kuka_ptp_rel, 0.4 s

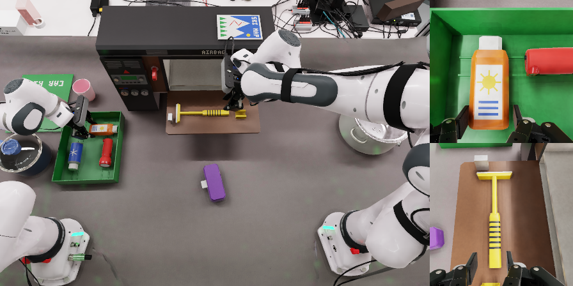R joints 44 9 -5 -121 31 142 -72, 448 -83 230, 0 40 -92, 100 0 0, 42. L joints -105 -43 120 -143 44 154 68, 443 487 22, 0 -34 -94, -100 -2 1, 60. Camera -57 0 1049, 39 -4 -92, -3 -100 3

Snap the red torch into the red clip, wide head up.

R: GRIP(42.4)
L: PTP_REL {A1 -0.08, A2 -0.04, A3 0.08, A4 0.03, A5 0.05, A6 0.04, A7 -0.03}
L: GRIP(60.2)
